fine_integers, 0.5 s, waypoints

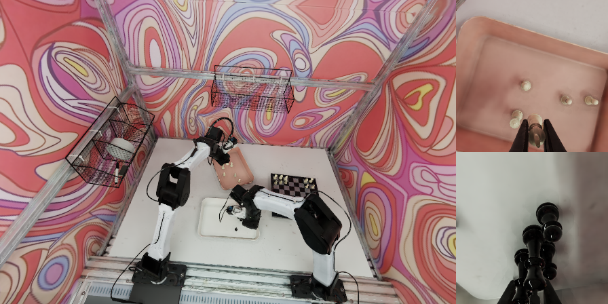R 224 -57 16, -4 -10 -99, 96 -27 -1, 24. L 523 84 100, 33 -44 -84, -76 -65 5, 13. Camera -93 53 882, 65 3 -76, 7 -100 3
22414,-5745,1630,24496,18670,-1481,2417,52332,8392,9967,25269,-11390,7218,1259

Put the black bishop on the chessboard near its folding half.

22414,-5745,1630,24489,18665,-1467,1229,52332,8392,9967,25265,-11394,7208,974
